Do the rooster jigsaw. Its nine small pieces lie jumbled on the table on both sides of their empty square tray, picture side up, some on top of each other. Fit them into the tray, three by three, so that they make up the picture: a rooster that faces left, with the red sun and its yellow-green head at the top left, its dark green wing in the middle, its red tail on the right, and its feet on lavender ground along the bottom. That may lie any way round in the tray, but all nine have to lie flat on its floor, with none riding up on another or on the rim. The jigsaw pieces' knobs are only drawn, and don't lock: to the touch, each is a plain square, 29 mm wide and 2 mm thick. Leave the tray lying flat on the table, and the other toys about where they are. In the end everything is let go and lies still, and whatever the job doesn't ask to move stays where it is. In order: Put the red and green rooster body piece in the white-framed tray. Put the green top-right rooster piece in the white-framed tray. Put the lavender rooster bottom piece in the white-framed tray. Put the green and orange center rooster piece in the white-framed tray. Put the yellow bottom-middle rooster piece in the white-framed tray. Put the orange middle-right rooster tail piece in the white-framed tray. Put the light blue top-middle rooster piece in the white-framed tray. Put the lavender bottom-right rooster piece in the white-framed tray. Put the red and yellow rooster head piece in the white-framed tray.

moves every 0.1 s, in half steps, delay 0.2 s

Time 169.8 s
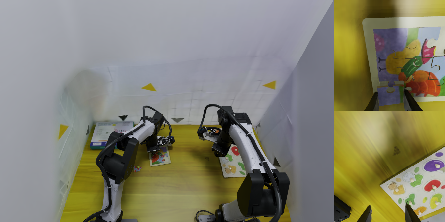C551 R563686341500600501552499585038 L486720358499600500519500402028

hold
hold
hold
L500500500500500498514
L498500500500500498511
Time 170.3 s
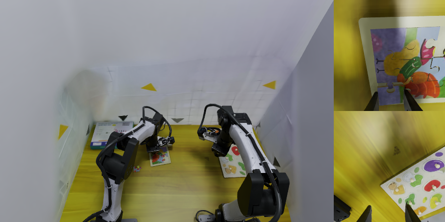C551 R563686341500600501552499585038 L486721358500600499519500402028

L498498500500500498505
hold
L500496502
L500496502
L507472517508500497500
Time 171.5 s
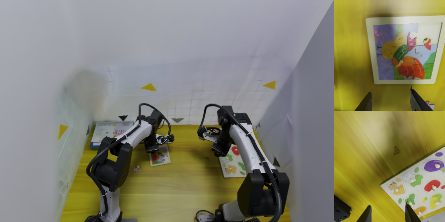C551 R563686341500600501552499585038 L484710354503600505519504402043

L424526403492500505500
L438536422494500505500
L459538458
L473534484
L482524502502500504500
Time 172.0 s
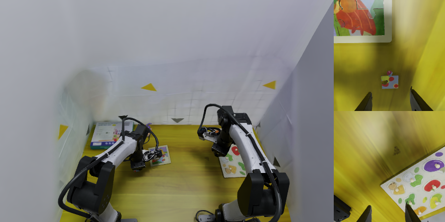C551 R563686341500600501552499585038 L470713333501600499521499402043

L484520503
L482520500
L480522500497498506500
L480524498497498506500
L480524498497498506500
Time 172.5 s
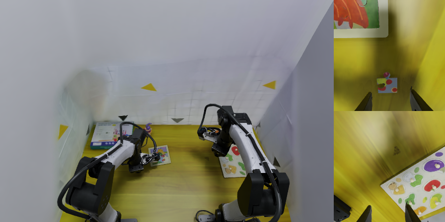C551 R563686341500600501552499585038 L468717332501600501520500402043

L482518496497500506500
L484514499497500506500
L488512499497500506500
L488510499497500506500
L486510497496500506500
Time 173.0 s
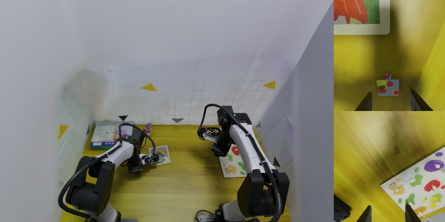C551 R563686341500600501552499585038 L467718332501600501521501402043

L488510497496500506500
L488508499497500506500
L492504499
L494502499
hold
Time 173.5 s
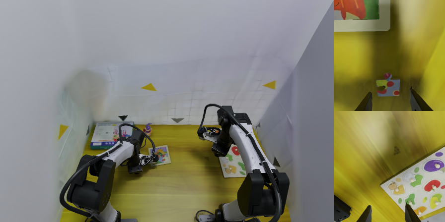C551 R563686341500600501552499585038 L466720332500600500521500402043

hold
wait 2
L500506500
L500512502
L500516504
L502516504
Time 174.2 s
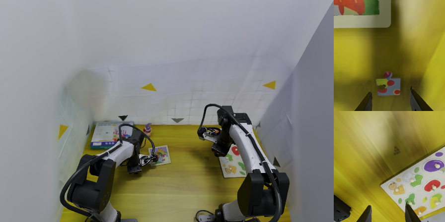C551 R563686341500600501552499585038 L465720332498600500521500402043

L502510502
L502506502
L502504500
L502504500
L502504500
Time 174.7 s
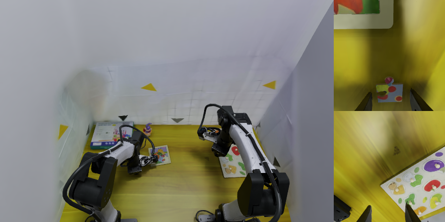C551 R563686341500600501552499585038 L465722333498600500521500402043

L502504500
L502504500
L502504500
L502504500
L502504500
L502504500
L502504500
L502504500
L502504500
L502504500
L502504500
L502504500
L502504500
L502504500
L502504500500502500481
L502504500500502500481
L502504500500500500490
L502504500
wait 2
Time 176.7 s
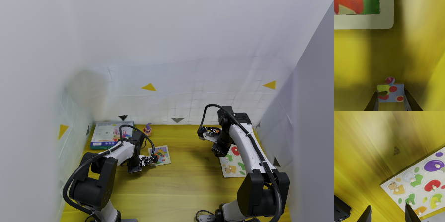C551 R563686341500600501552499585038 L465722333498600500520500402028

L500504500500500500506
hold
L504484518506500499500
L511464537512500497500
L526458542512484495500
L542452546510470495500
L567448544504444494500
L587448542501426494500
L602450547503412494500
L606452549503402494500
L608462547500398496500
